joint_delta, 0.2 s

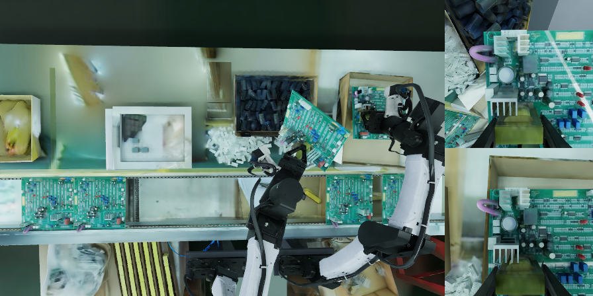R joints -21 138 131 -60 -9 -18, 534 -338 113, 43 2 -90, -2 -100 -3, 43. L joints -23 91 58 6 15 -108, 415 -70 202, 69 -58 -44, 58 7 81, 43. Camera 444 189 896, -2 -5 -100, -1 -100 5

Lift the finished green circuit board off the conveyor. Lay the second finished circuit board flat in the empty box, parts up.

R500502535509514526457 L497496507539524499457
